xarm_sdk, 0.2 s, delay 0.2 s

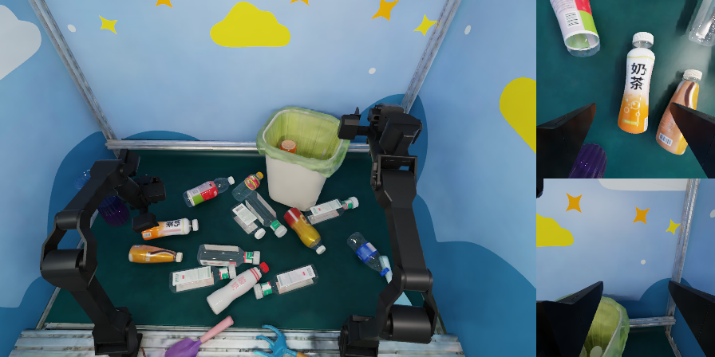R 458 -340 460, 100 -8 -1, -8 -100 0, 79. L 361 296 124, 13 -21 -97, -95 -30 -6, 86. Camera -139 -67 889, 65 0 -76, 1 -100 1
right.set_servo_cartesian([458.3, -339.6, 459.9, 178.1, -89.6, -2.7])
right.set_gripper_position(781)
left.set_servo_cartesian([360.7, 296.1, 124.4, -176.2, -13.8, -73.6])
left.set_gripper_position(848)

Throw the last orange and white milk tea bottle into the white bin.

right.set_servo_cartesian([458.3, -339.8, 460.0, 178.1, -89.6, -2.7])
left.set_servo_cartesian([357.4, 295.1, 107.5, -179.5, -14.2, -81.8])
left.set_gripper_position(850)
